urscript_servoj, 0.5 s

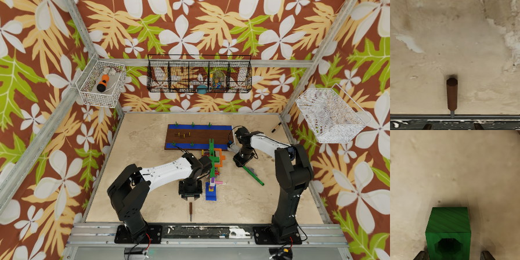R joints 16 113 77 -53 0 -24, 349 -202 13, 1 0 -100, 65 -76 0, 42. L joints -51 97 67 -68 11 -53, 137 78 68, -25 -2 -97, 3 -100 1, 34. Camera -109 64 874, 63 0 -78, 0 -100 1
servoj([0.2755, 1.9781, 1.3526, -0.9196, -0.0076, -0.4246]) # right
rq_move(138) # right
servoj([-0.8988, 1.6949, 1.1706, -1.1838, 0.1980, -0.9194]) # left
rq_move(162) # left

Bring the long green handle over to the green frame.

servoj([-0.9102, 1.7091, 1.0978, -1.0988, 0.1994, -0.9290]) # left
rq_move(163) # left
